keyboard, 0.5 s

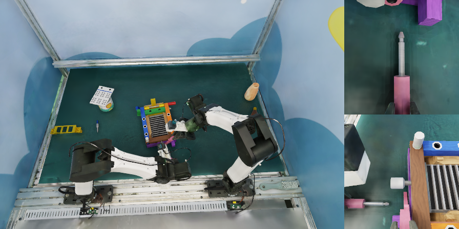R 12 855 422, -71 69 -15, -23 -2 97, 10. L -2 924 312, 15 84 52, 93 -29 20, 14. Camera 946, 0 84 54, 100 0 0

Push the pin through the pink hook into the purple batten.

R> a1 f3 w3 j1 x10 L> a1 f1 w8 x14
